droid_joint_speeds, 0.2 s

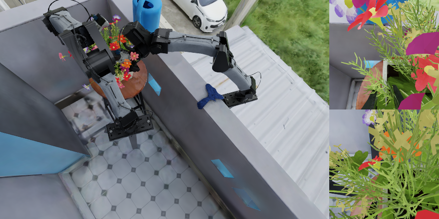R joints 63 146 136 -33 -31 -32, 220 309 139, -17 80 -58, 96 28 10, 21. L joints 22 116 91 -77 55 97, 376 311 143, 20 -80 -56, -95 -30 9, 22. Camera -194 317 777, 28 -23 -93, -31 -94 14

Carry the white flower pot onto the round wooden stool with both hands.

[0.00, 0.02, 0.04, -0.02, -0.01, 0.01, 0.42, -0.01, -0.03, -0.05, 0.04, 0.08, 0.01, 0.42]
